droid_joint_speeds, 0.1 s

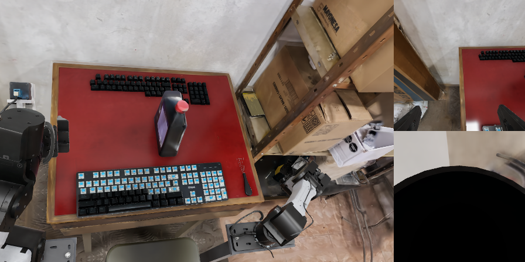R joints -56 205 128 45 -16 -10, 363 -759 141, 69 -52 -50, -60 -80 1, 50. L joints -17 35 45 -43 -16 -10, 237 286 722, 85 3 -52, 3 -100 -1, 94. Camera -113 164 1325, 46 -32 -83, -14 -95 29

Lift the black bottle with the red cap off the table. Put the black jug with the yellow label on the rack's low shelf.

[0.00, 0.08, 0.09, 0.04, 0.00, 0.03, 0.91, 0.00, 0.00, 0.00, 0.00, 0.00, 0.00, 0.00]
